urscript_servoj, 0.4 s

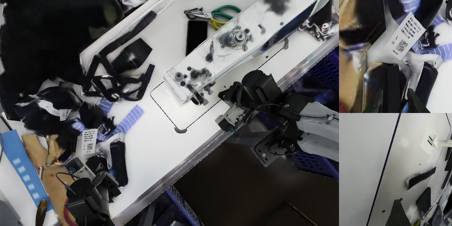R joints 12 62 16 -7 -9 -102, 244 -234 37, 55 27 -79, 71 35 62, 0. L joints -18 71 32 -15 -6 -12, 294 233 75, 59 -7 -81, -7 -100 4, 36. Camera 236 -8 773, 9 -7 -99, -61 -80 0
servoj([0.2009, 1.0763, 0.2807, -0.1275, -0.1580, -1.7756]) # right
rq_move(255) # right
servoj([-0.3164, 1.2466, 0.5549, -0.2579, -0.1131, -0.2170]) # left
rq_move(157) # left

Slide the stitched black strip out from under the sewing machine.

servoj([0.2025, 1.2534, 0.2524, 0.1836, -0.1755, -1.7523]) # right
rq_move(154) # left
